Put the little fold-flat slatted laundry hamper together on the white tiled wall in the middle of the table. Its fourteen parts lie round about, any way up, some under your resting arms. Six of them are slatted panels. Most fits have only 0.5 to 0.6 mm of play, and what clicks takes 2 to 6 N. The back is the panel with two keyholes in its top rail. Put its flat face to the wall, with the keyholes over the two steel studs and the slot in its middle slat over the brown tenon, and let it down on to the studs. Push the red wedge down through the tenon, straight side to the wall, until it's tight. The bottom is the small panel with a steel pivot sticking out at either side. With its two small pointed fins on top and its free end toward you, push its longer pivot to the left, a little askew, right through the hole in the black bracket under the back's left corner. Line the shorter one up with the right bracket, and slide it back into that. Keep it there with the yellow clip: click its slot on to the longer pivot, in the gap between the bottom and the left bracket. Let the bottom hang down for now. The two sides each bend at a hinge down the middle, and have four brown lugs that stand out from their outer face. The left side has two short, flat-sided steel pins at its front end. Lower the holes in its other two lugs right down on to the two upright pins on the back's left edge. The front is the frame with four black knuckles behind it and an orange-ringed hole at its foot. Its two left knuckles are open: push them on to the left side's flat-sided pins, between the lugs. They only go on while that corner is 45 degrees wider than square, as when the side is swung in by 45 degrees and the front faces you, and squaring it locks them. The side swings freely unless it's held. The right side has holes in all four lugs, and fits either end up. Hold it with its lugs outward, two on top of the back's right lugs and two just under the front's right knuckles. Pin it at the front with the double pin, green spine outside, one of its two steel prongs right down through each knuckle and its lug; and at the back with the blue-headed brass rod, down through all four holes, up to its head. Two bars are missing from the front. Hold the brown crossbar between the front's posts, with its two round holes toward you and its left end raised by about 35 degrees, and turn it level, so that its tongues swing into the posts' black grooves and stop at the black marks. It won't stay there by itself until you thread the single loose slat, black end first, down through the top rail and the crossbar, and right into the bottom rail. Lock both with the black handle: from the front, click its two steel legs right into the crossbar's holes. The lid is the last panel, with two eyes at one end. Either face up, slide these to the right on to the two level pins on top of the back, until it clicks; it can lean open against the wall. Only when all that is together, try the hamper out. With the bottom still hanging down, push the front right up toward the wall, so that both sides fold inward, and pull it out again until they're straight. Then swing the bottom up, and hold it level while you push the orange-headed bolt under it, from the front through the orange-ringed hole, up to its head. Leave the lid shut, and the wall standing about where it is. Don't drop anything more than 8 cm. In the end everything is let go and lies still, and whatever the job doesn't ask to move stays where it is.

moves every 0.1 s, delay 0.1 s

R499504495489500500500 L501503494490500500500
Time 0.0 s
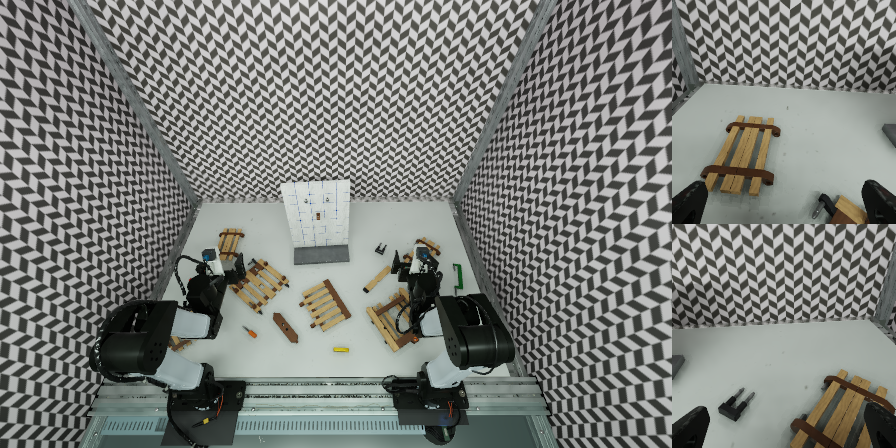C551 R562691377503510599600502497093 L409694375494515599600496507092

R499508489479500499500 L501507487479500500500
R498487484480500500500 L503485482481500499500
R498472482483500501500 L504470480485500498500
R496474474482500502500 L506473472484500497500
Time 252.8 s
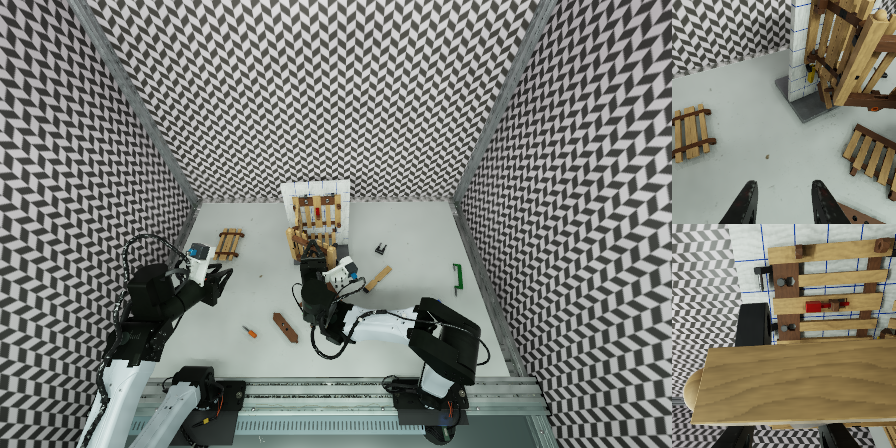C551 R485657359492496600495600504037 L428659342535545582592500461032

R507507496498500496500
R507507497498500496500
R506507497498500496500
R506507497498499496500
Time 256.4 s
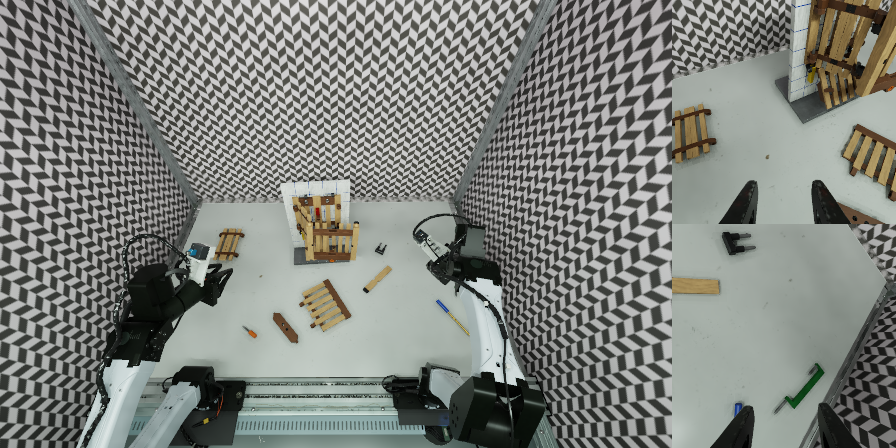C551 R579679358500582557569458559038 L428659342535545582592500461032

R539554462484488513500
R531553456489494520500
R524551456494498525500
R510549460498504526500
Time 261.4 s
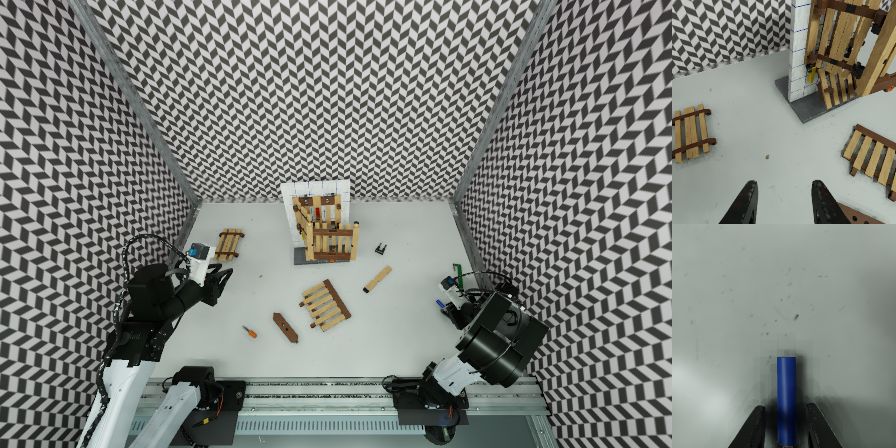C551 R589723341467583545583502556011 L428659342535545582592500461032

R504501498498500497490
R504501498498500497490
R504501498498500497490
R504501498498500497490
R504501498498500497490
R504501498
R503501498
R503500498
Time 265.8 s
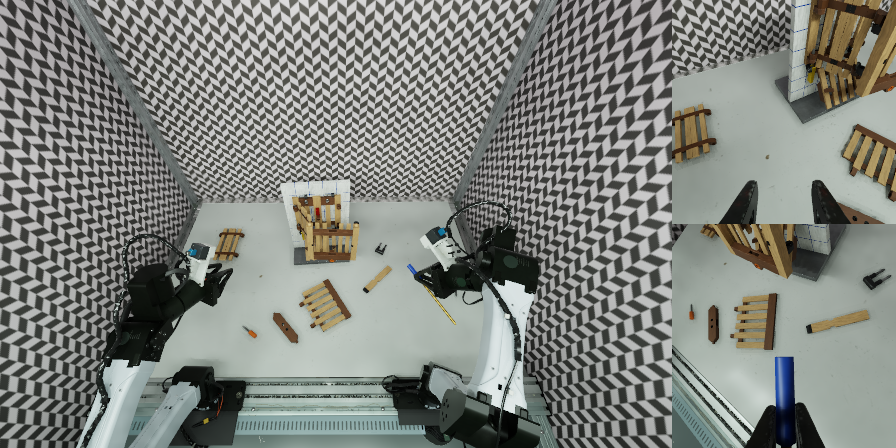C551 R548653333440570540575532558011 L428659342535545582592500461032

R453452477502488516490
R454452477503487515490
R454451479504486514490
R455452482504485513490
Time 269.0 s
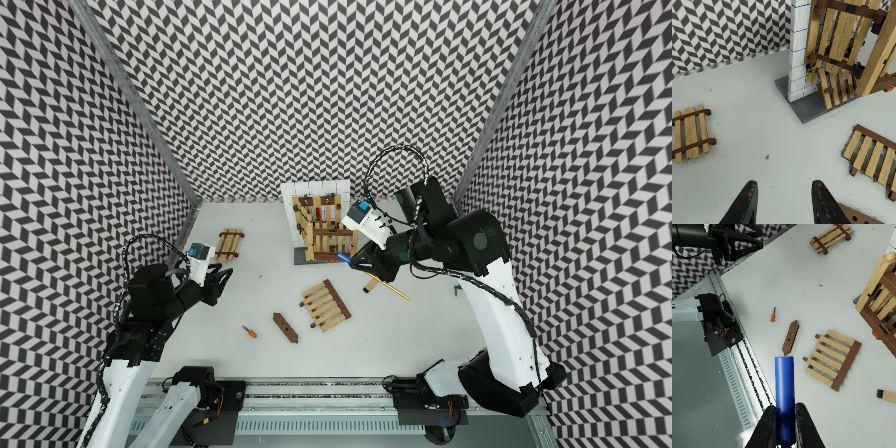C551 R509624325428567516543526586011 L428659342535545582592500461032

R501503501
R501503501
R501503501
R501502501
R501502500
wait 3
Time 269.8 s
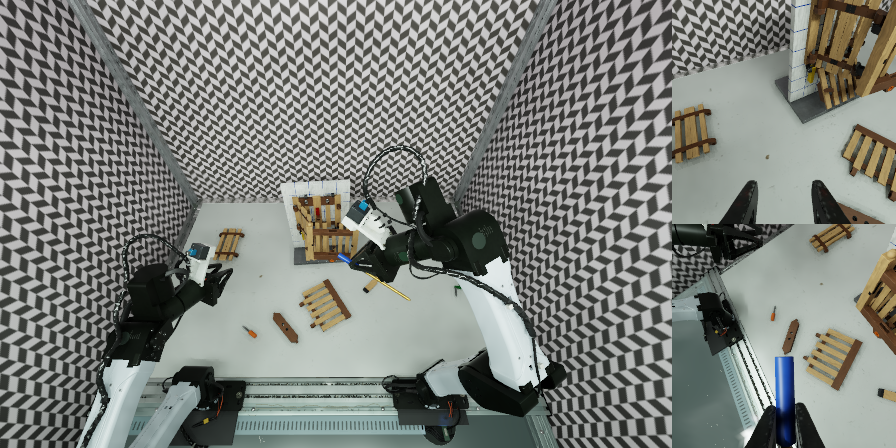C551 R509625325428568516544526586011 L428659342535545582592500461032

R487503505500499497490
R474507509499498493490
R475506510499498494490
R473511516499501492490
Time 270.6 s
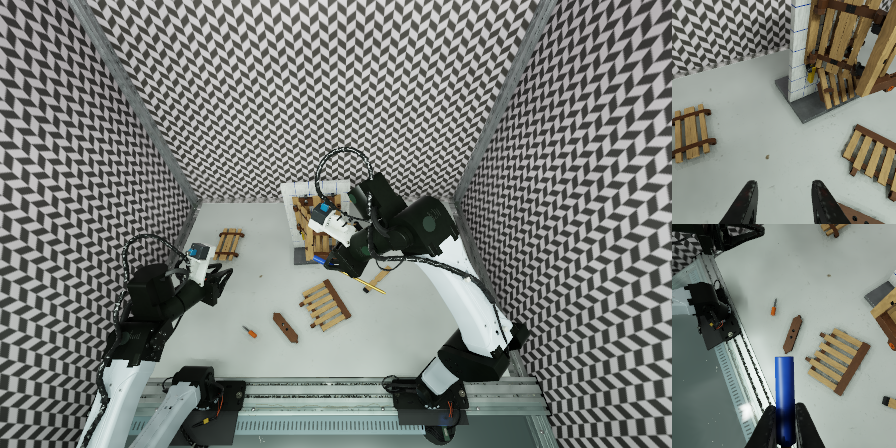C551 R494631328437577510543524587011 L428659342535545582592500461032

R479513513501503493490
R476517515500504493490
R474518518501505494490
R479511515502504496490
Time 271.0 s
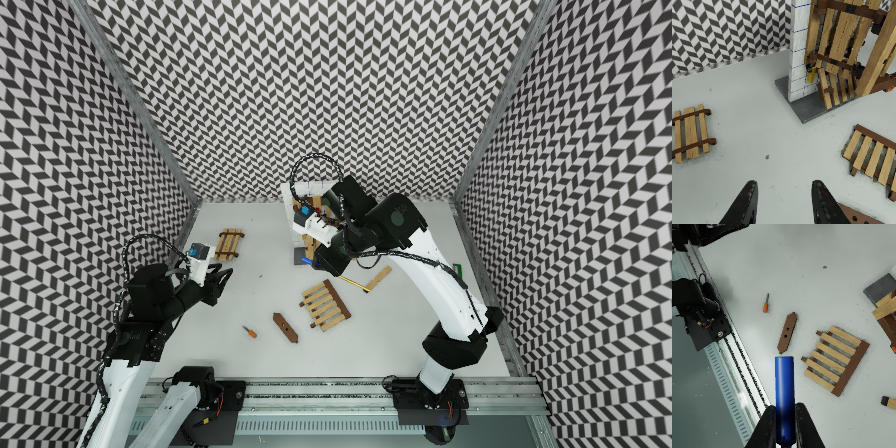C551 R486637331443582510545522586011 L428659342535545582592500461032

R475515518503504497490
R472515521504505497490
R476510518504504498490
R473515520504504498490
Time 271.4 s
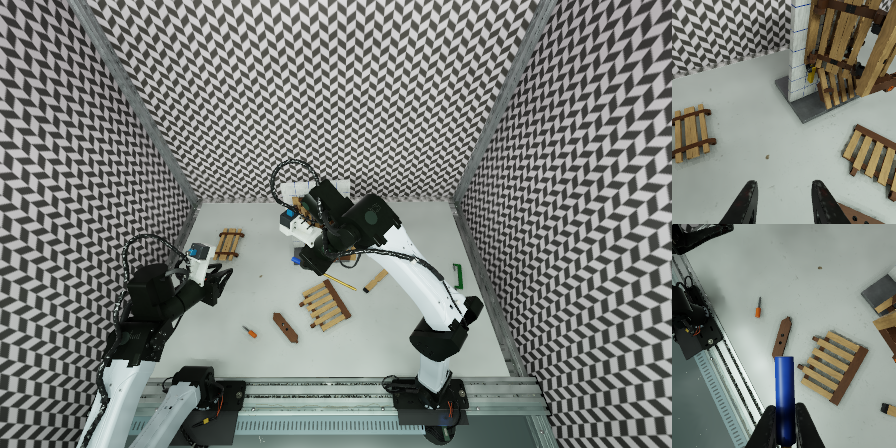C551 R479643335447584511548519586011 L428659342535545582592500461032

R473518522505506497490
R478513518505505498490
R474517520504505498490
R472519522505506498490
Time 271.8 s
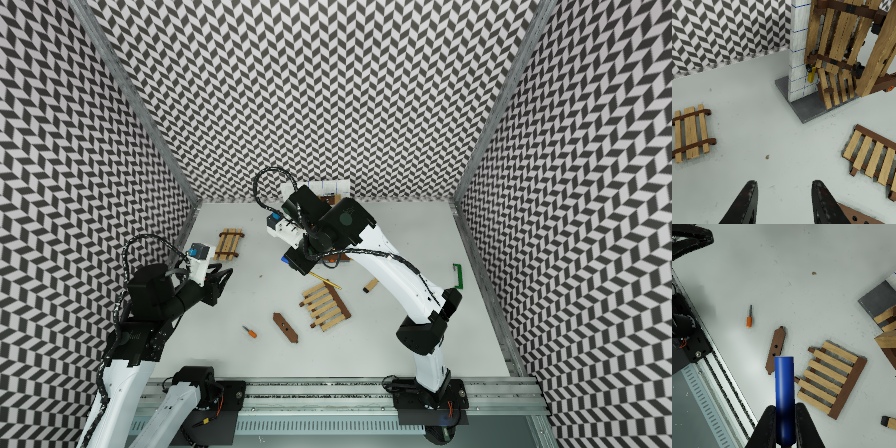C551 R472649339451586514551515584011 L428659342535545582592500461032

R477514520505506500490
R475518520505506499490
R473520522505507499490
R478519520504506499490
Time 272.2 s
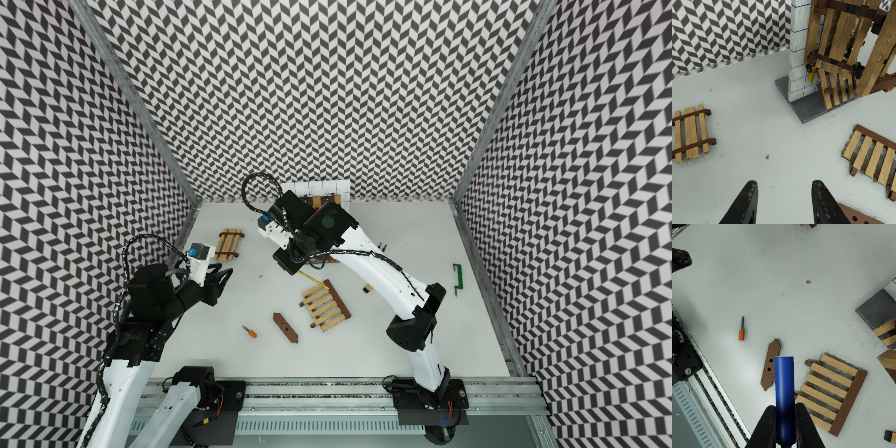C551 R465654343453586519555512582011 L428659342535545582592500461032

R475524521504506499490
R475524522505507499490
R479519518505506500490
R477527519504506498490
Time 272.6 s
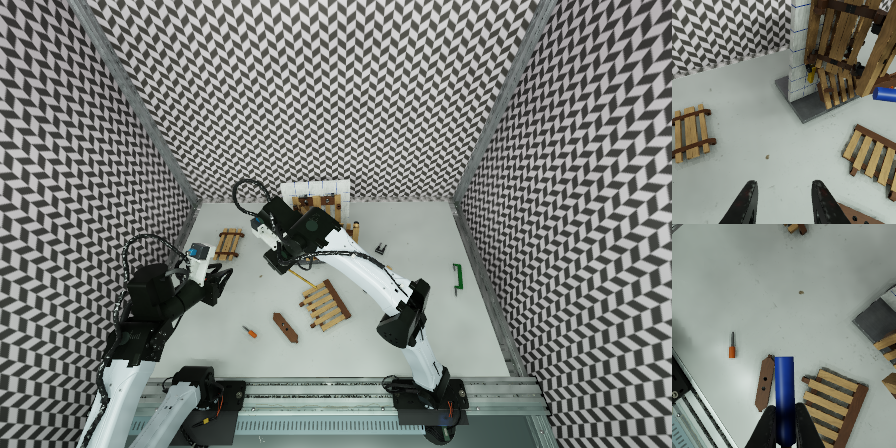C551 R459661347455586523559509580011 L428659342535545582592500461032

R476531520504507498490
R480524518503506499490
R480527518504506499490
R480527518504506499490
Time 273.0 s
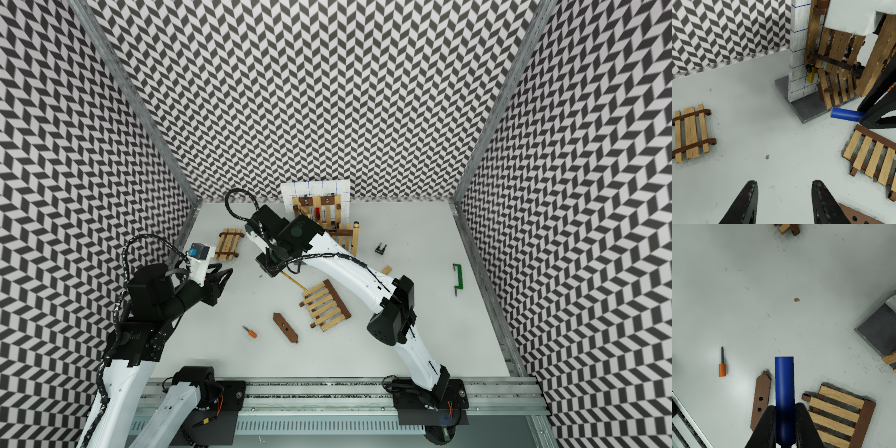C551 R453669351458587526563507577011 L428659342535545582592500461032

R478531519505506500490
R476538520504506499490
R477541520504507499490
R477539521504507500490
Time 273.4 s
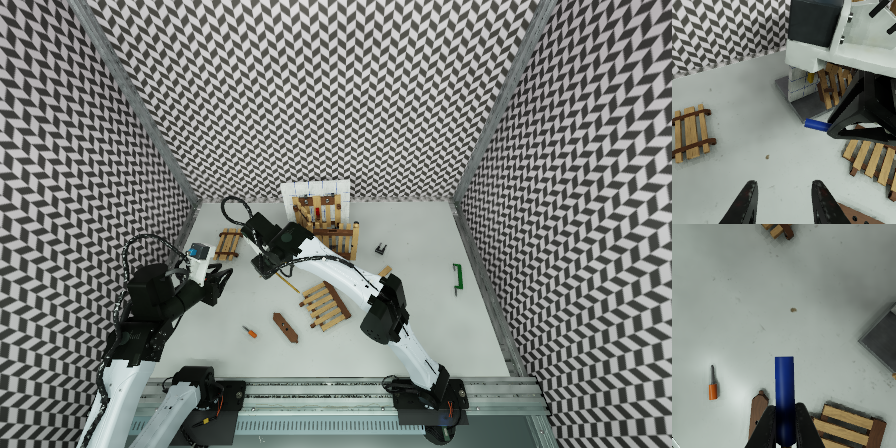C551 R447679355459586530566505575011 L428659342535545582592500461032

R479539520505507500490
R480539519505506501490
R481540518504506501490
R482540517504505501490
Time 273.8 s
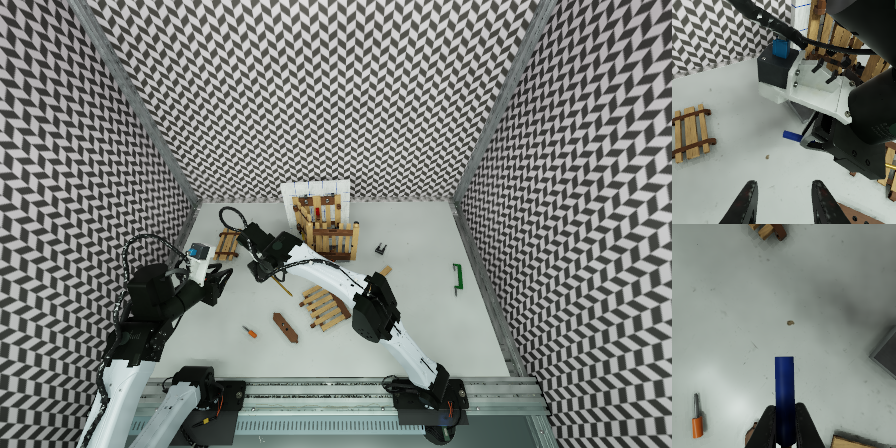C551 R442690359461586534570504572011 L428659342535545582592500461032

R482539517505505501490
R483539516505505502490
R485538515505504502490
R487535513504503502490
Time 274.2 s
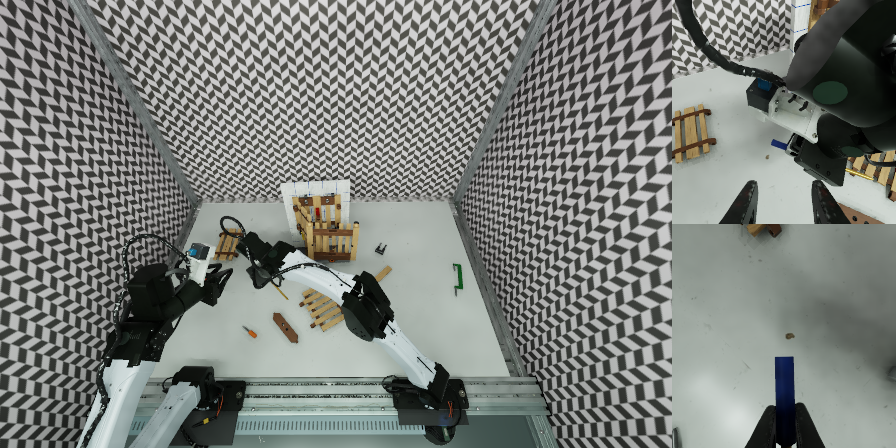C551 R438701362461585537572503569011 L428659342535545582592500461032

R489531512504503501490
R491521510503502501490
R495519507502502500490
R498519504
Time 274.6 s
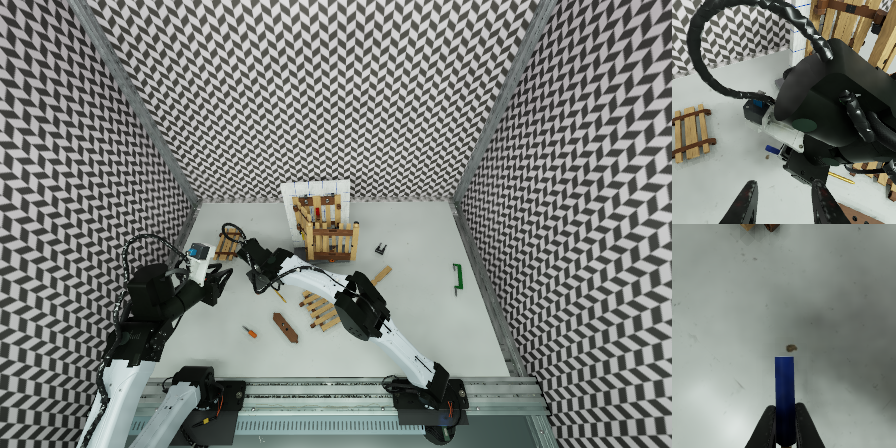C551 R436707364460583538572503569011 L428659342535545582592500461032

R500521503501502498490
R501521503501502497490
R501519503501501497490
R501519503501501497490
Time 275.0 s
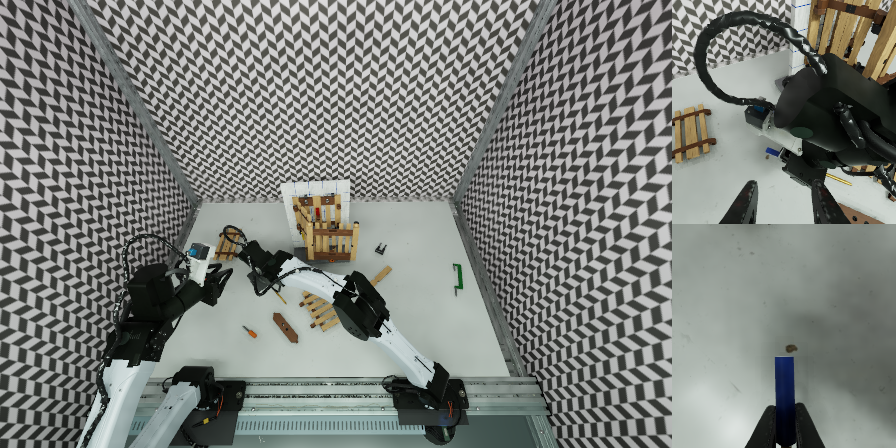C551 R436710364461584538573503569011 L428659342535545582592500461032

R502522502500501497490
R502522502500501496490
R502519502500501497490
R501516502501501497490
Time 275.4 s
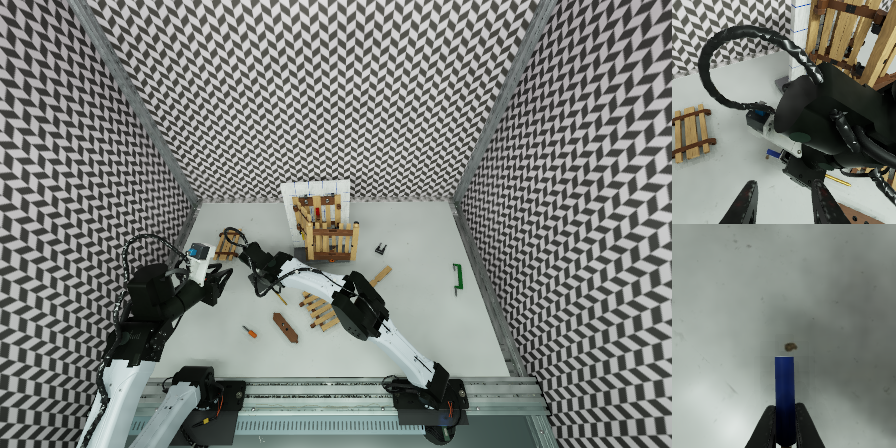C551 R437712363462585537573503569011 L428659342535545582592500461032

R501513503
R500512503
R500512503
R501512502
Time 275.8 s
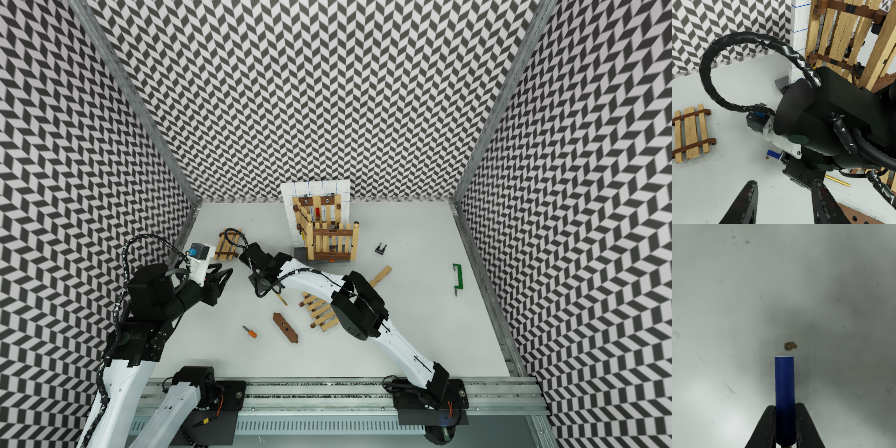C551 R437713364462584538573502568011 L428659342535545582592500461032

R501510502
R500506501
R500502501
hold
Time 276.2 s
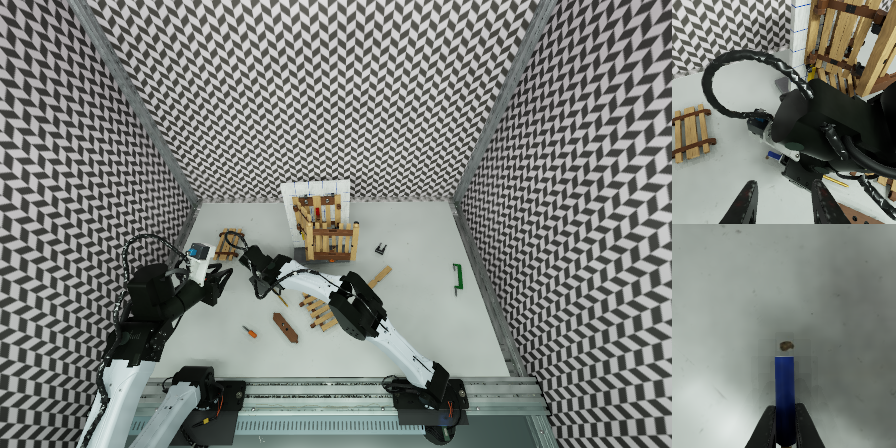C551 R437716364464585538573500568011 L428659342535545582592500461032

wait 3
R500504500
R500508500
R500512500
R500513500
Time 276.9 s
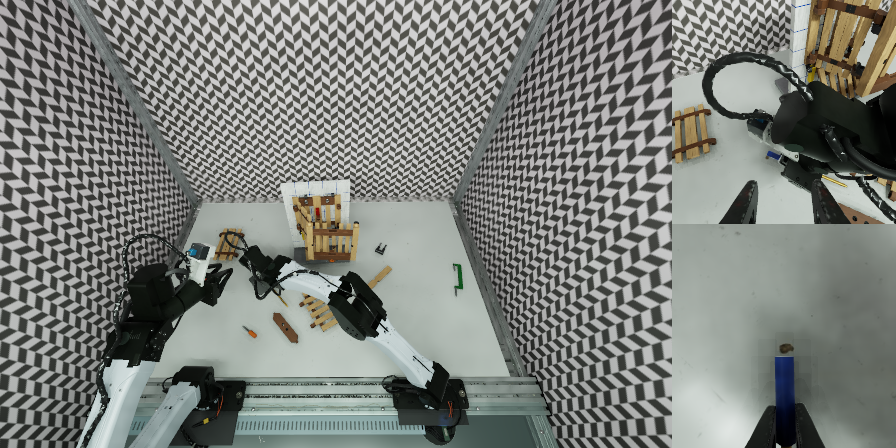C551 R437717364464585539574500568011 L428659342535545582592500461032

R500512500
R500511500
R500510500
R499510500
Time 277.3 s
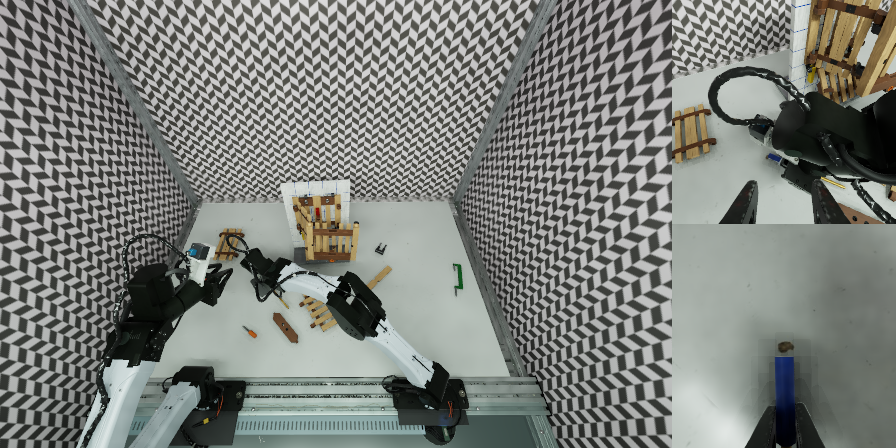C551 R437720364464585539574500568011 L428659342535545582592500461032

R500508500
R500506500
R501503500
R500502500
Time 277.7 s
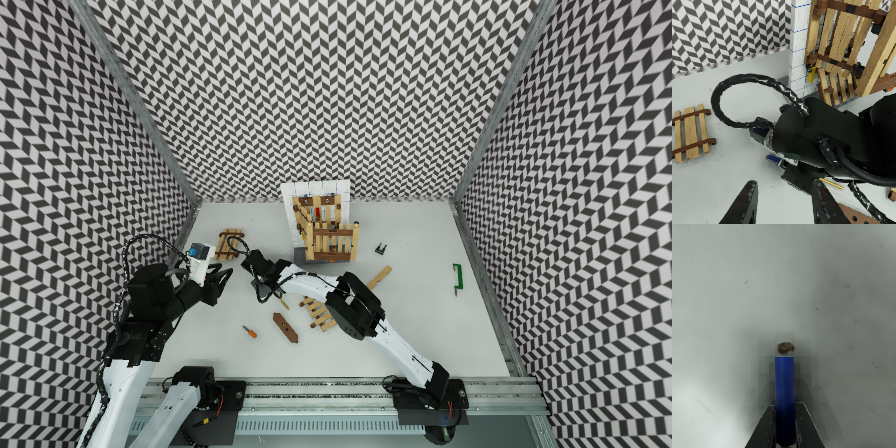C551 R437722364464585539574500568011 L428659342535545582592500461032

R500502499
R501502499
R501502499
R501502499
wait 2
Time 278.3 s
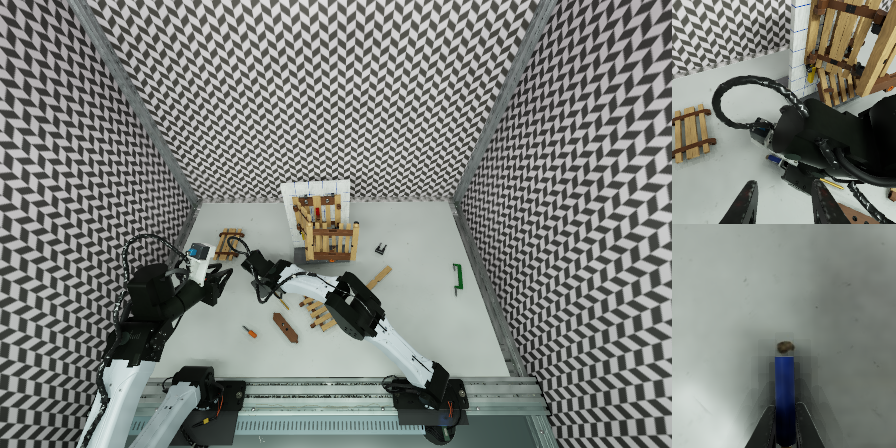C551 R437722364464585539574500568011 L428659342535545582592500461032

hold
R500500500500500500514
R499499500500500500513
R499499500500500500511
hold
R502494498
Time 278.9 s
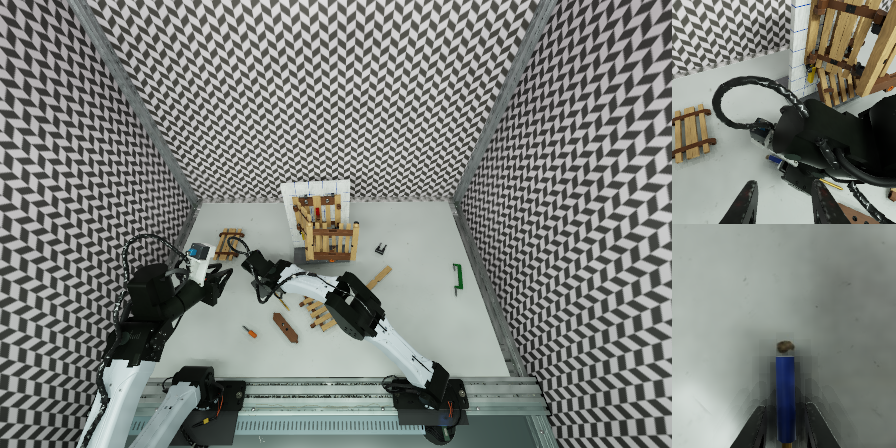C551 R437722364464585539574500568023 L428659342535545582592500461032

R504489496
R507481492
R510472488
R512466487
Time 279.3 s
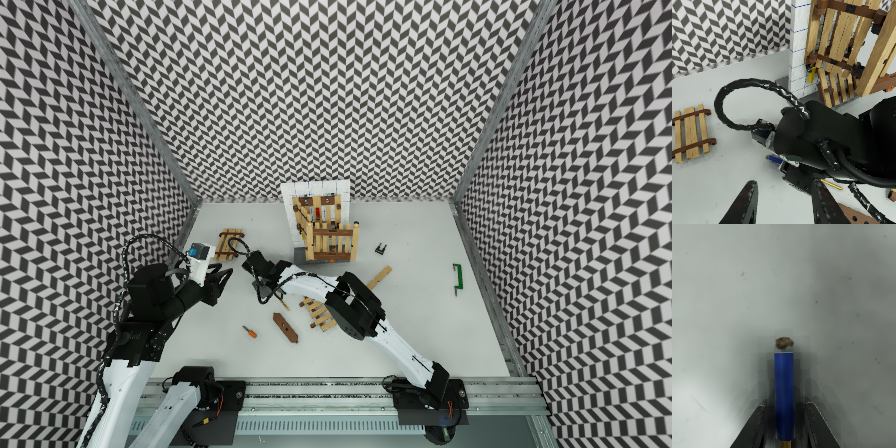C551 R438723363465586538573500568023 L428659342535545582592500461032

R510460488
R506462494501501503500
R504468497501501503500
R504476498
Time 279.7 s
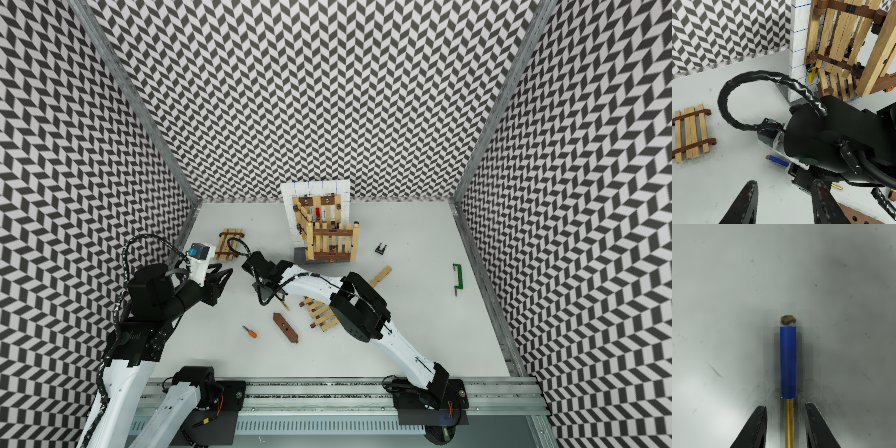C551 R440717360465586538573500568023 L428659342535545582592500461032

R504481498
R504481498
R503481499
R502481499
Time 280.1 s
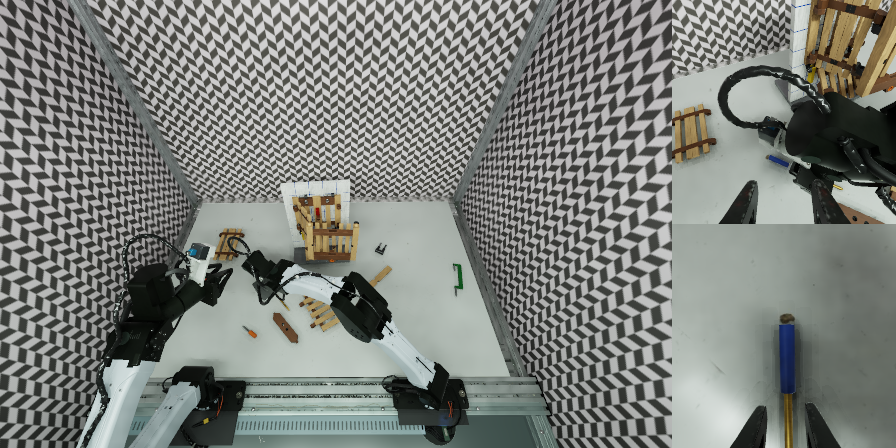C551 R441717360465586537573500568023 L428659342535545582592500461032

R501485500
R500492500
hold
R501505500
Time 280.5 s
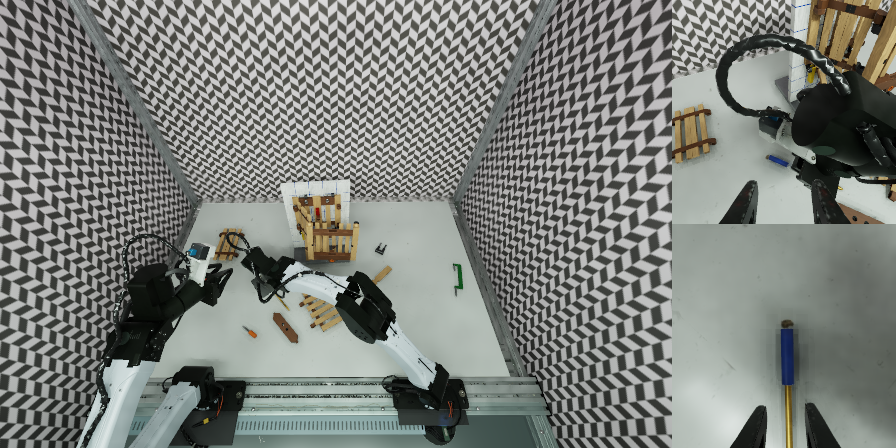C551 R440711360463585539574501568023 L428659342535545582592500461032

R501505500
R500505500
R500504500
R500504501
R500504500
R500504500
R500504500
R500504500
R500504500 L494490505500497500540
R500504500 L487480509500494501540
R500503500 L466480526495485504533
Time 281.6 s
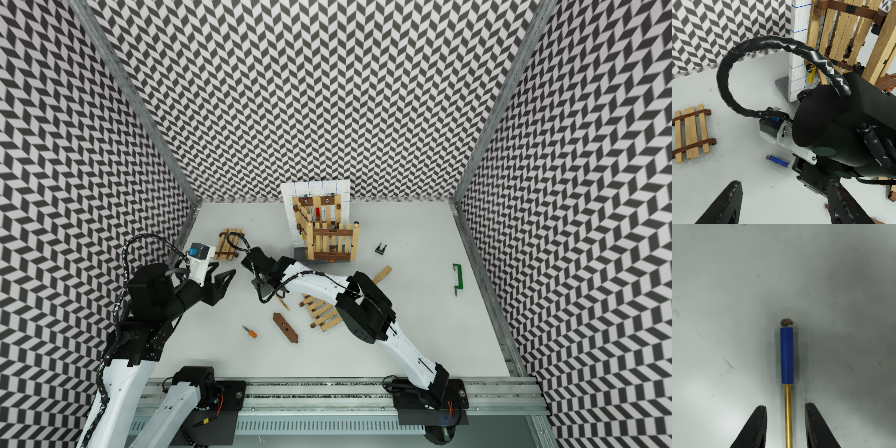C551 R441711360463585538574501568023 L428657343534545583593500462070

R500503500 L448486540489477506512
R500503500 L443509553482477507506
R500503500 L446528558478480506500
R500503500 L454543556477485505500
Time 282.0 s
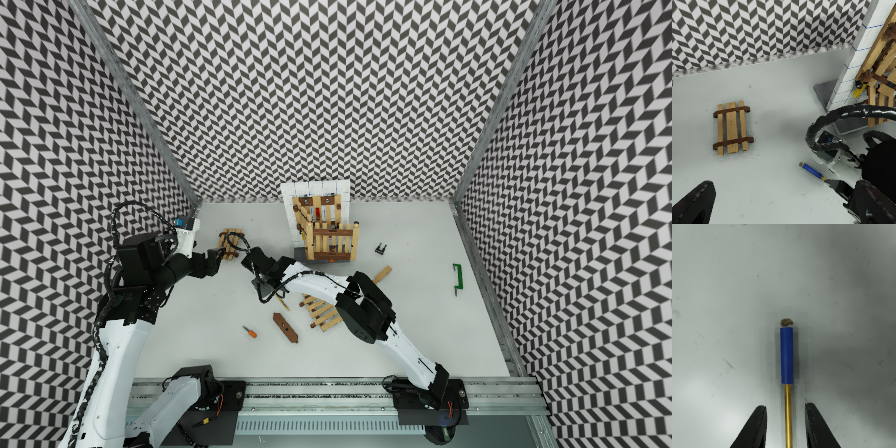C551 R441711360463585538574501568023 L412655360515558580598500482082

R500503500 L458547554479488505500
R500503500 L463548550482490505500
R500502500 L466549550485492505500
L469554551487493505500
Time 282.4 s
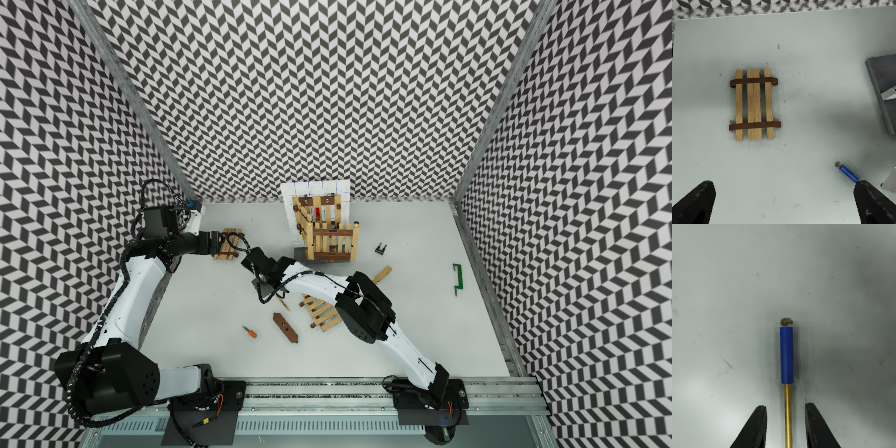C551 R441712360464585538574501568023 L402675378506577564600498493082

L471556552490494504500
L476558550493496504500
L481558549495497504500
L486552540496498503500
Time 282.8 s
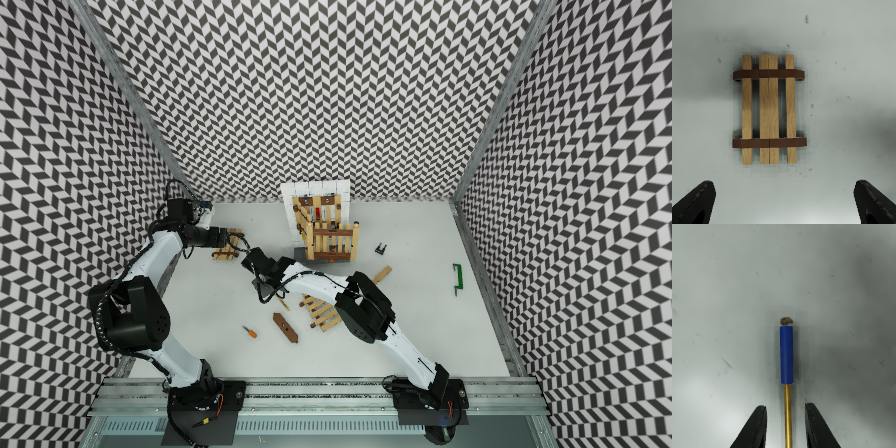C551 R441712360464585538574501568023 L396697393503585552600499497082

L490546534497498503500
L493534526
L495525521
L496513514
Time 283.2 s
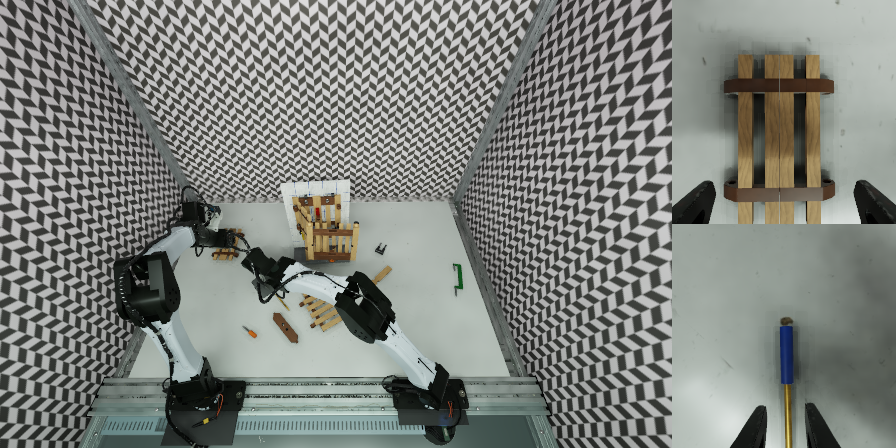C551 R441712360464585538574501568023 L393711400501587549600499498082

L497505510
L498500506
L499501505
L499502503
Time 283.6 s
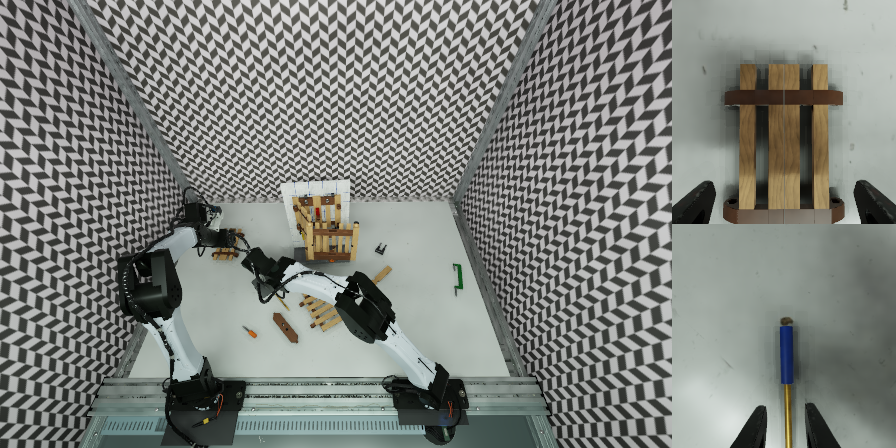C551 R441712360464585538574501568023 L393712402501586550600500498082

L499502503
L499503502
L500504500
L500504499
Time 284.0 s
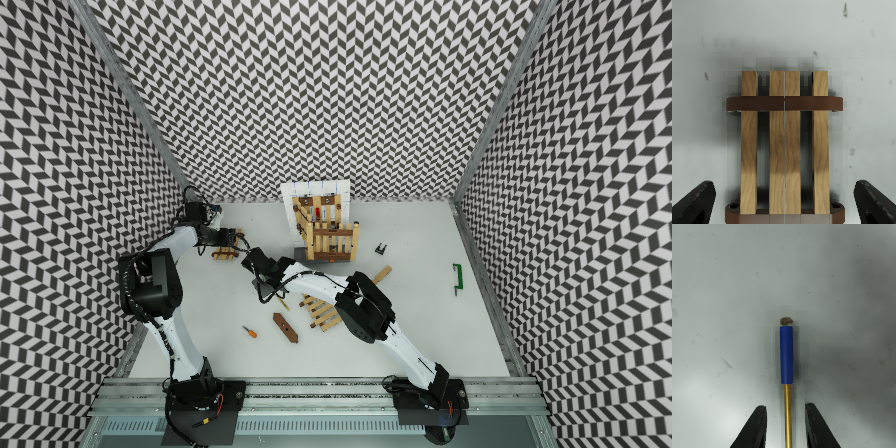C551 R441712360464585538574501568023 L393712403500586551600501498082

L500502499
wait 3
L502504501
L503507503499501499500
L503509505
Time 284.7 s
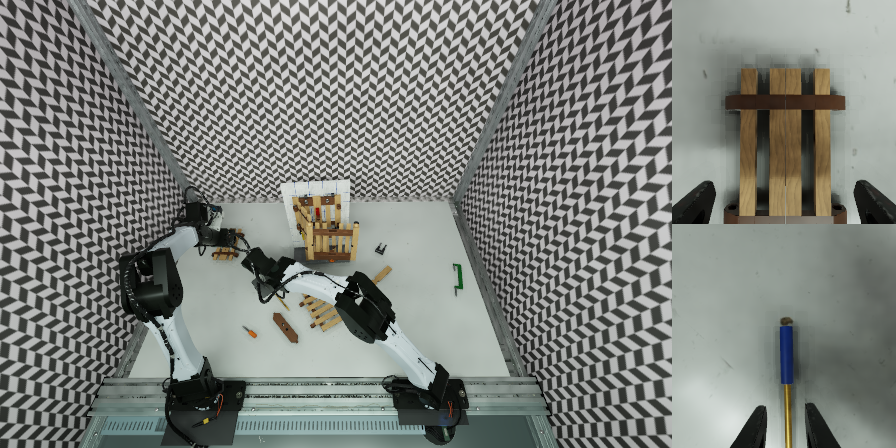C551 R441712360464585538574501568023 L393713403500587550600501498082

L502508506
L501506506
L501504506
L500504507
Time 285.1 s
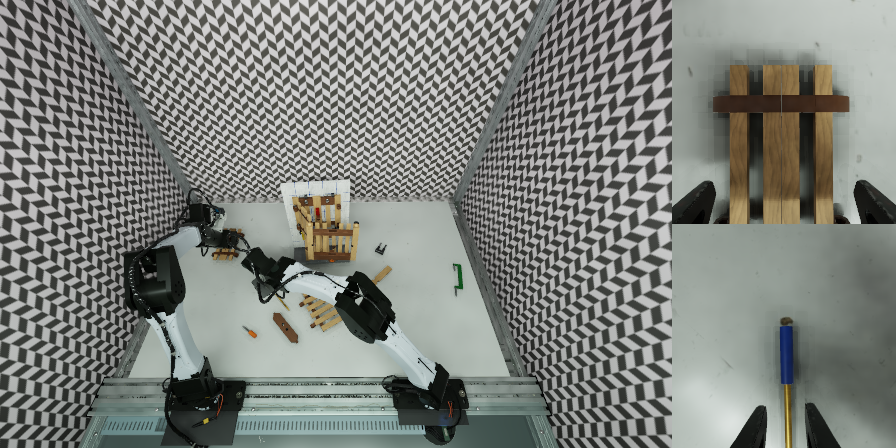C551 R441712360464585538574501568023 L393717404501588548600501498082

L500502506
L499500505
L499498503
L499497503
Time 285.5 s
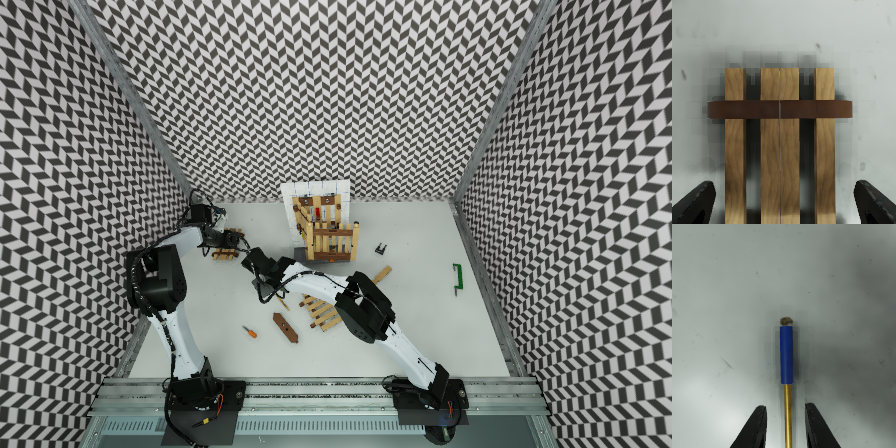C551 R441712360464585538574501568023 L394718405501587549600501498082

L500498503
L499498502
L499498502
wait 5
L500504502
L500508504
L500508504
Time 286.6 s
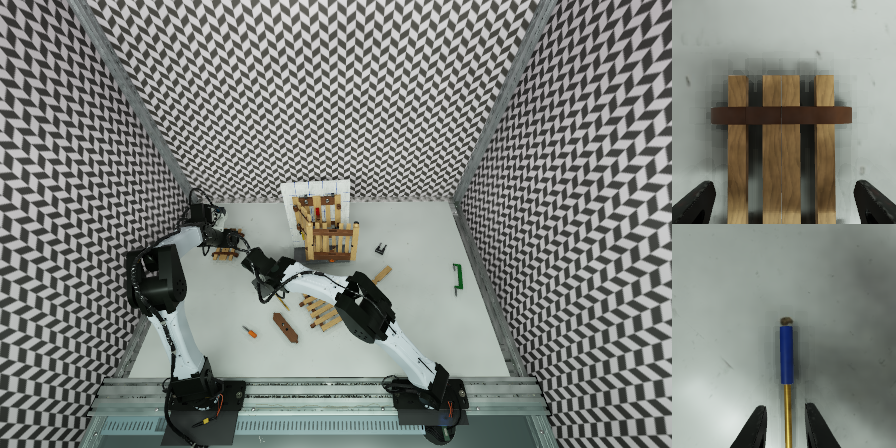C551 R441712360464585538574501568023 L393718406500587550600501498082

L500510504
L500508504501500500500
L499507505
L500508505
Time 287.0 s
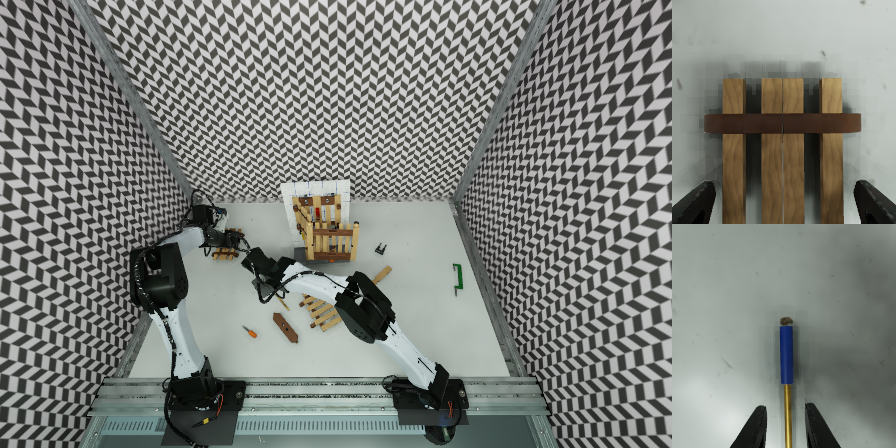C551 R441712360464585538574501568023 L393720407500587550600501498082

L500509504
L500510504
L500507503
L500503503
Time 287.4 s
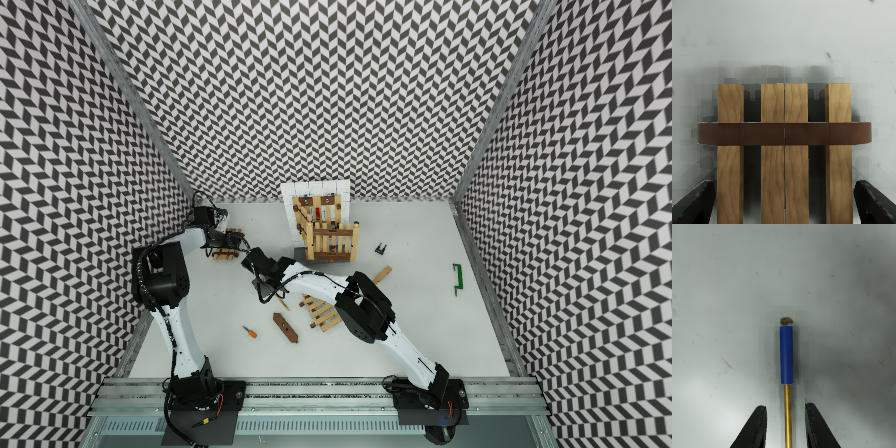C551 R441712360464585538574501568023 L393723409500587550600501498082

hold
hold
hold
L501502499
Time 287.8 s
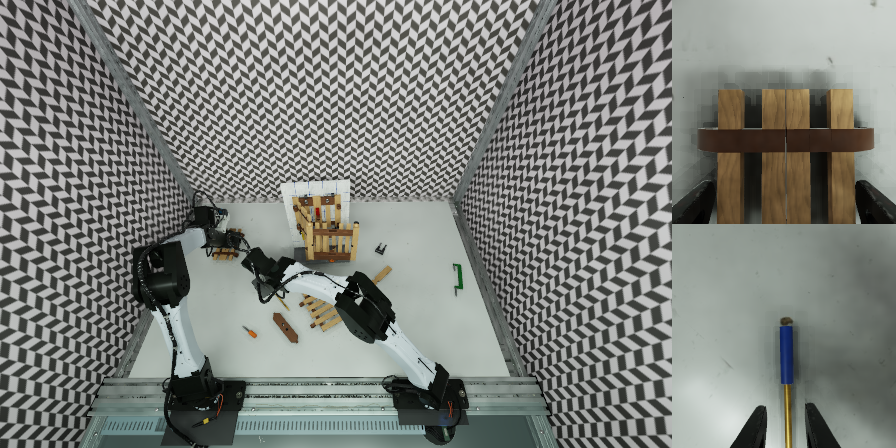C551 R441712360464585538574501568023 L393723409500586551600501498082

L501502499
L501502499
L501502499
L501502499
L501502499
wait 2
L500501499500500500460
L500501499500500500460
L500501499500500500460
L500501499500500500460
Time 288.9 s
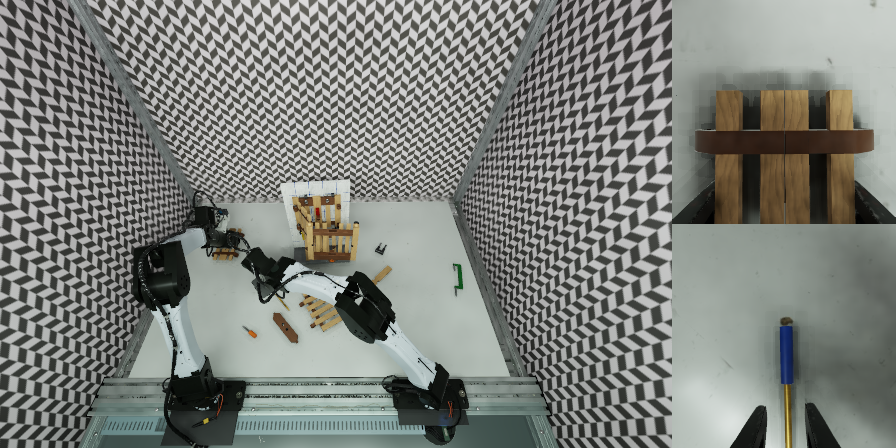C551 R441712360464585538574501568023 L393723409500586551600501498071

L500501498500500500460
hold
L500501498
L500501498
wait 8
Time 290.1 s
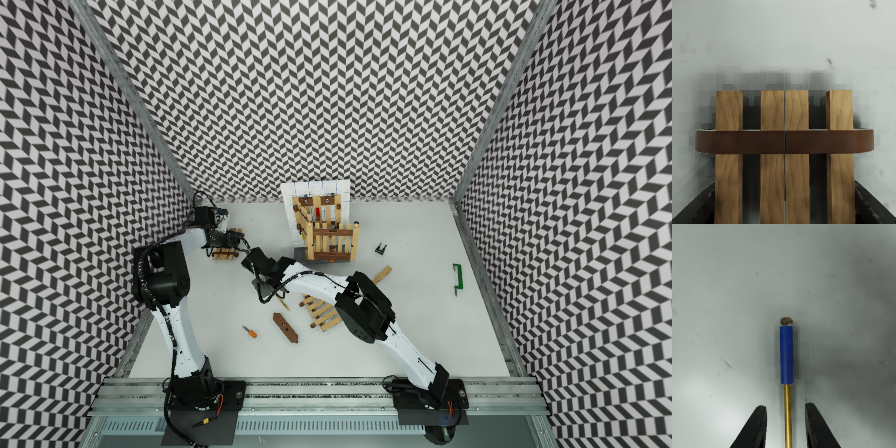C551 R441712360464585538574501568023 L393723409500586551600501498071

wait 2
R495482495507489502508 L501492493496500499490
R491464489514479504508 L503484488493500499490
R494436478521469507505 L505465488494499497490
R493402471526462513500 L508447489496499496490
R496380471530461518500 L516419494504498492490
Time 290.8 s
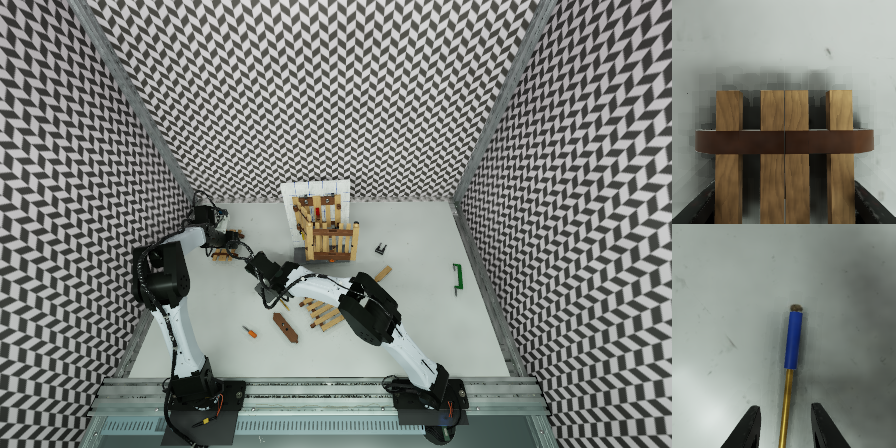C551 R443707354457582538557492582030 L394722406501589545600499499071

R501375474532461521500 L524394502512497489490
R509385474534463520500 L533380503518496485490
R516398472534465517500 L540378500520496482490
R522405471536467516500 L546387491518496478490
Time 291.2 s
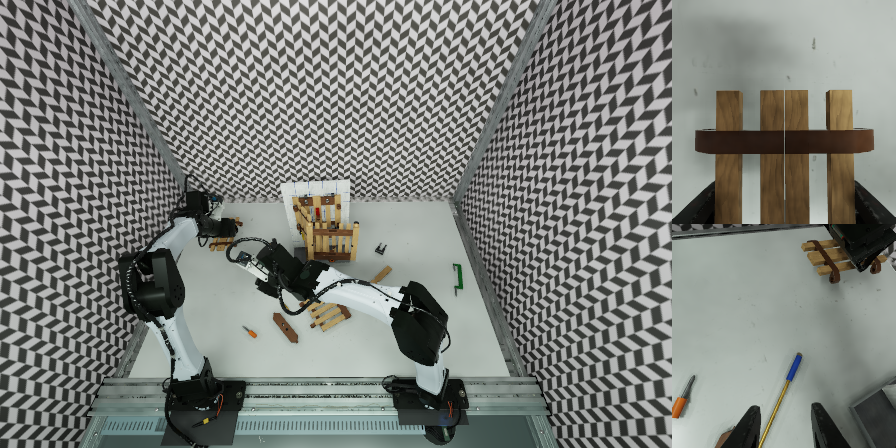C551 R446672345429558539529473592030 L401694406508582556599489502071

R527404472539469517500 L548395485516497475490
R533403470542470519500 L551400479515498471490
R536402467545471520500 L554400475514499469490
R541404463549473520500 L558400469512500466490
